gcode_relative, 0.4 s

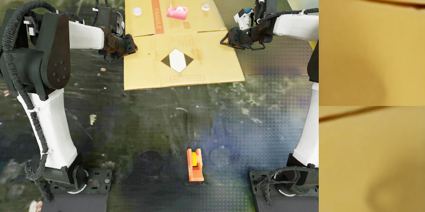R 565 -223 49, 49 41 -77, 14 -91 -39, 41. L 514 191 49, 58 -34 -74, 2 -91 42, 41. Camera -38 75 596, 46 -1 -89, 1 -100 2

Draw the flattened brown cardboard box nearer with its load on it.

T1 G91 G1 X-0.3 Y-0.3 Z-1.4 A0.0 B0.0 C0.1 S40.1
T2 G91 G1 X-0.2 Y0.6 Z-0.7 A0.1 B0.1 C0.1 S40.7
